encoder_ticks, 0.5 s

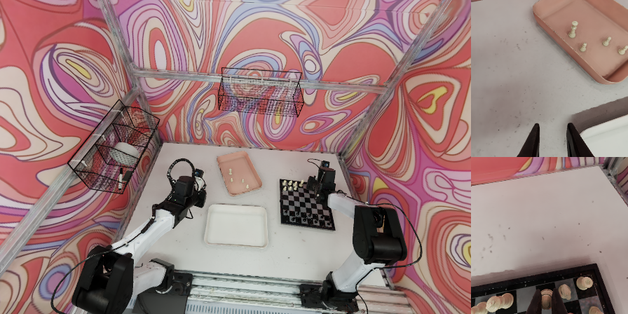R joints 2 102 54 9 11 9, 469 -328 92, 76 -18 -62, -23 -97 0, 10. L joints -14 69 36 -8 0 1, 336 218 134, 73 -19 -66, -25 -97 0, 22. Camera -93 53 882, 65 3 -76, 7 -100 3
2065,3208,2666,2146,2179,2150,10,1887,2832,2460,1956,2051,2055,22

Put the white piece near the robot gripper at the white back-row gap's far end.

2061,3274,2651,2213,2169,2143,6,1887,2832,2460,1956,2051,2055,23
